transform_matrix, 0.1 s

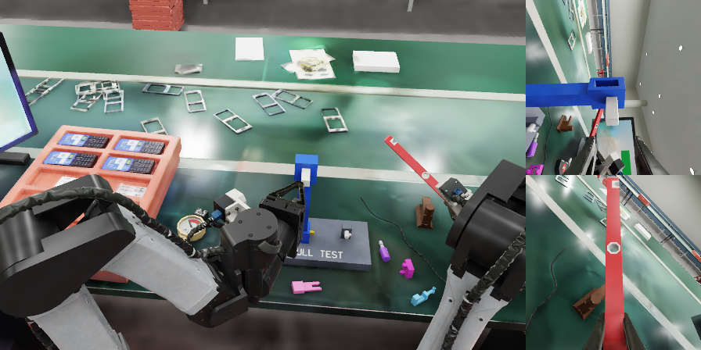R 410 -343 123, 91 32 -26, 41 -68 60, 16. L 303 -44 212, 96 -29 1, -2 -2 100, 37. Camera -262 -45 730, 76 8 -64, 10 -99 0
right matrix: -0.018 0.414 0.910 0.410 0.654 -0.684 0.324 -0.343 0.756 0.601 -0.258 0.123; gripper: 0.016
left matrix: 0.289 -0.018 0.957 0.303 0.957 -0.016 -0.290 -0.044 0.020 1.000 0.012 0.212; gripper: 0.037

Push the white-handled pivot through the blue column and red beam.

right matrix: -0.262 0.405 0.876 0.400 0.716 -0.527 0.458 -0.326 0.647 0.747 -0.152 0.142; gripper: 0.000
left matrix: 0.271 0.002 0.963 0.305 0.963 -0.012 -0.270 -0.046 0.011 1.000 -0.005 0.207
